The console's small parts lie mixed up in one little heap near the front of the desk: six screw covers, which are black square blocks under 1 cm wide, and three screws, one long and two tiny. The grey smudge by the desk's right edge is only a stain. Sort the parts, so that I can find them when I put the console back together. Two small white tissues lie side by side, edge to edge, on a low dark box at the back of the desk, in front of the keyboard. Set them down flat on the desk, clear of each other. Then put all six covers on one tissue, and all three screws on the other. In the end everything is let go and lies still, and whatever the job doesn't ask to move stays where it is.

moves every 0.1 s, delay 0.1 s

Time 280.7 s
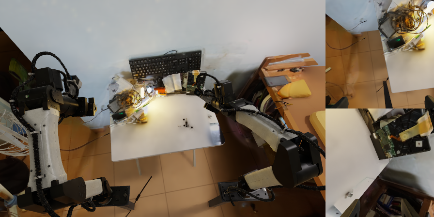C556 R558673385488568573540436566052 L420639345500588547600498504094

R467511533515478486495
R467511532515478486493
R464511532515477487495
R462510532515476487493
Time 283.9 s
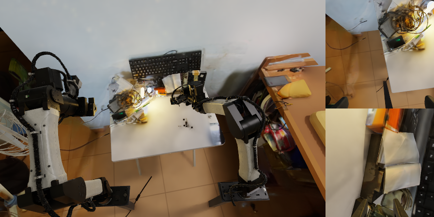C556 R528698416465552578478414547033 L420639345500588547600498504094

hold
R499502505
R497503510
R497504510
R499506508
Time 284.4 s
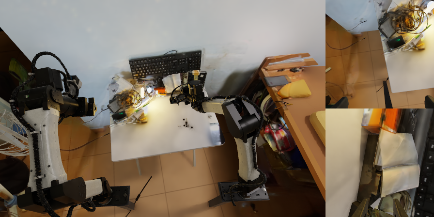C556 R527698419465551579478414546033 L420639345500588547600498504094

R499508505
R499509505
R500510505
R500510505
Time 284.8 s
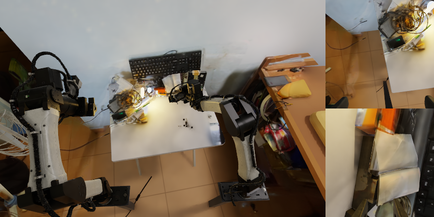C556 R526698421465550579479413545033 L420639345500588547600498504094

R500510505
R501509503
R502508500497500499500
R503507498497500499500
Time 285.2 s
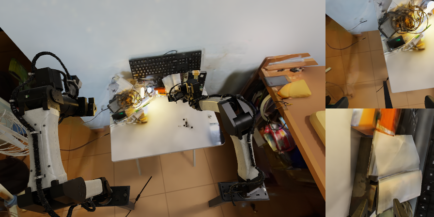C556 R525700424465549579479413545033 L420639345500588547600498504094

R503506497497500498467
R503506498497501498467
R504506498497501498488
R504506498497501499493
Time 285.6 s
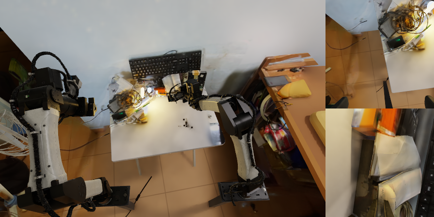C556 R524700424464550579479413545008 L420639345500588547600498504094

R503506498497501499493
R503505498498501499493
R503504498
R503504499
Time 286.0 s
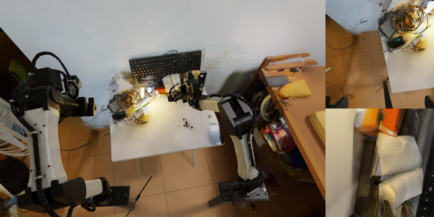C556 R524700423465551579478414546008 L420639345500588547600498504094

R503504499
R503504499
R503504499
R502504499
R502503499
R502503499
R501503499
R501503498
R500503498
R501503499
R501503499
R501503499
R500502498
R500502498
R500502499
R501502499
R500502499
R500502499
R500502499
R501502499
R501502499
R500502499
R500502499
R502491495
R503480492
R508474481497500499493
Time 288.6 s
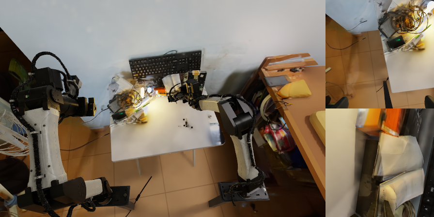C556 R525701423465552578478414547008 L420639345500588547600498504094

R512466473496501499493
R516462469497502499493
R516454471500502500493
R516456472501503500493
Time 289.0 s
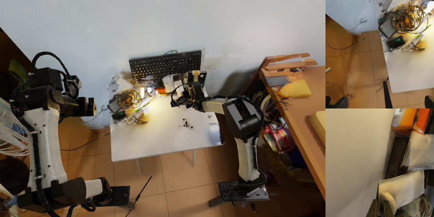C556 R530703412469564570473423558008 L420639345500588547600498504094

R518463471500503500493
R519469470499503500493
R520471470498503500493
R521471472498503499493
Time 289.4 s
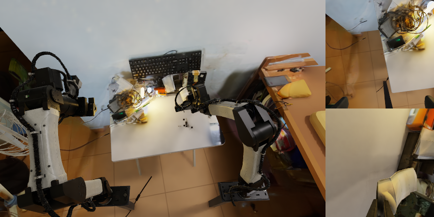C556 R535701401472571565471429565008 L420639345500588547600498504094

R524471473498504499493
R525474473497504499493
R526477471496504499493
R526480471495503499493
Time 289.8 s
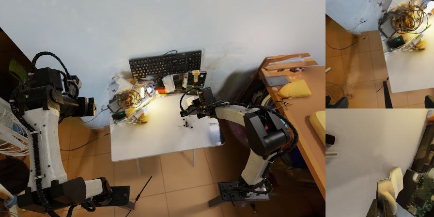C556 R544700388478579557470439573008 L420639345500588547600498504094

R525481471495503499493
R522484469496502499493
R518487466497502499493
R511486474
